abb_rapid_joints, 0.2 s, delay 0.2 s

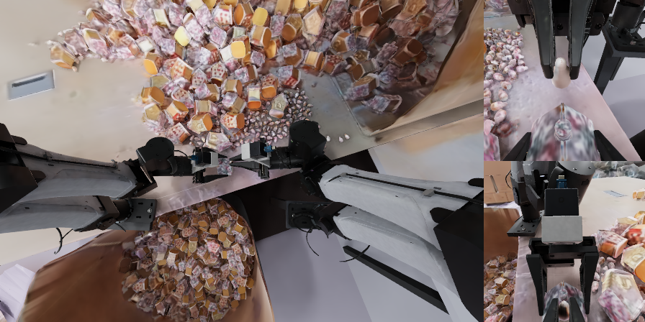R joints 34 83 12 47 -58 -20, 146 -36 107, -8 97 -22, 100 8 -2, 11. L joints -50 100 12 62 32 14, 142 0 44, 8 -92 -38, -100 -9 1, 55. Camera 69 -57 528, 19 0 -98, 3 -100 1
T_ROB_R: MoveAbsJ [34.2,83.1,12.2,46.7,-58.1,-19.6], vmax, fine, tool0;
T_ROB_R: g_MoveTo 11.0;
T_ROB_L: MoveAbsJ [-50.1,99.6,11.8,61.6,32.1,14.1], vmax, fine, tool0;
T_ROB_L: g_MoveTo 55.2;

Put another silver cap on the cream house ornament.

T_ROB_R: MoveAbsJ [34.4,83.4,12.2,48.0,-58.0,-19.2], vmax, fine, tool0;
T_ROB_R: g_MoveTo 0.0;
T_ROB_L: MoveAbsJ [-50.1,99.7,11.7,61.7,32.1,14.1], vmax, fine, tool0;
T_ROB_L: g_MoveTo 45.2;
